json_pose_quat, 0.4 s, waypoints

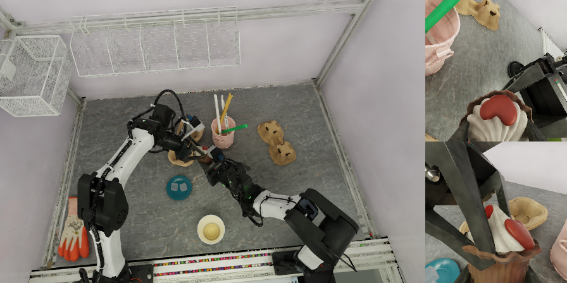R 358 -3 123, 75 62 -24, 61 -78 -10, 42. L 378 11 145, -19 -82 -54, -79 -19 58, 50. Camera 54 -17 895, 43 -2 -90, -9 -100 -2
{"right": {"position": [0.358, -0.003, 0.123], "rotation": [0.237, -0.755, -0.229, -0.567], "gripper": 0.042}, "left": {"position": [0.378, 0.011, 0.145], "rotation": [0.461, 0.760, -0.437, 0.139], "gripper": 0.050}}

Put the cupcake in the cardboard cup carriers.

{"right": {"gripper": 0.039}, "left": {"position": [0.378, 0.012, 0.145], "gripper": 0.043}}
